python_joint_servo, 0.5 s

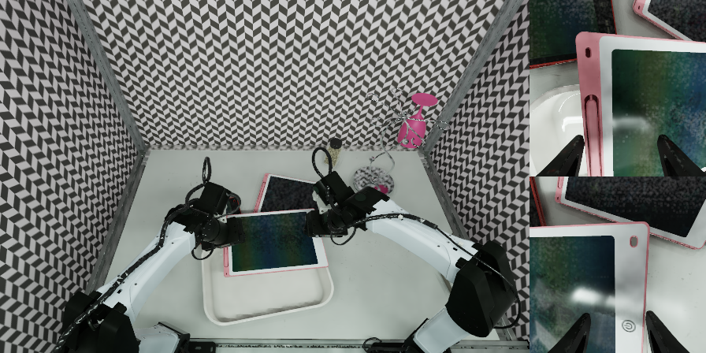R joints 37 94 76 -50 -5 32, 296 -65 131, 25 29 -93, 13 -96 -26, 50. L joints -23 75 59 -51 7 -33, 267 169 137, 30 -27 -92, 10 -95 31, 63. Camera -120 75 882, 63 0 -77, 1 -100 0
right.servo_j([0.641, 1.646, 1.329, -0.869, -0.082, 0.559])
right.gripper.move(0.050)
left.servo_j([-0.396, 1.310, 1.037, -0.889, 0.115, -0.573])
left.gripper.move(0.063)

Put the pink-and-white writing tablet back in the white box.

right.servo_j([0.783, 1.567, 1.252, -0.794, -0.163, 0.633])
left.servo_j([-0.485, 1.059, 0.886, -0.907, 0.121, -0.725])
left.gripper.move(0.062)
